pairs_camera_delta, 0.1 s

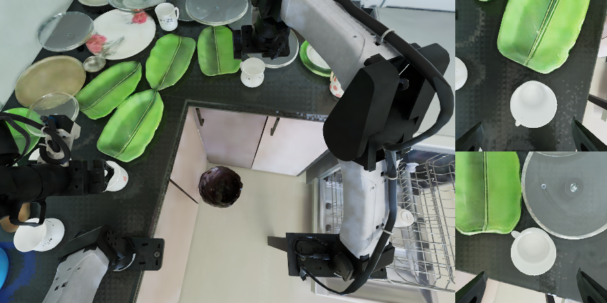R 79 -268 567, -4 -4 100, 100 -8 3, 92. L -309 47 454, 0 -3 100, 100 -2 0, 92. Camera 553, -1 -36 -93

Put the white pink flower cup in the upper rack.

R: position x=-2 y=+0 z=+7 rotation rx=-0.1 ry=+1.1 rz=+0.5 | L: position x=+3 y=-2 z=+0 rotation rx=+1.5 ry=+0.8 rz=+0.7
